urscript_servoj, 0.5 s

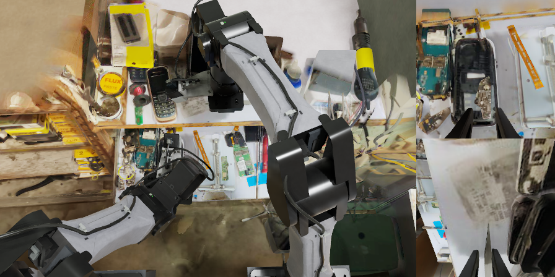R joints 21 119 103 -73 1 -71, 373 -64 152, 0 -1 -100, 100 3 0, 16. L joints -45 90 28 -4 -19 -36, 242 51 42, 51 -4 -86, -9 -100 -1, 28. Camera 58 -25 877, 31 -1 -95, -2 -100 0
servoj([0.3724, 2.0763, 1.7903, -1.2780, 0.0136, -1.2336]) # right
rq_move(209) # right
servoj([-0.7928, 1.5685, 0.4968, -0.0710, -0.3308, -0.6321]) # left
rq_move(177) # left

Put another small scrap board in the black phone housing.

servoj([0.1649, 1.3963, 1.1869, -1.1290, -0.2104, -0.8843]) # right
rq_move(211) # right
servoj([-0.3112, 1.3055, 0.3785, -0.1294, 0.2218, 0.4002]) # left
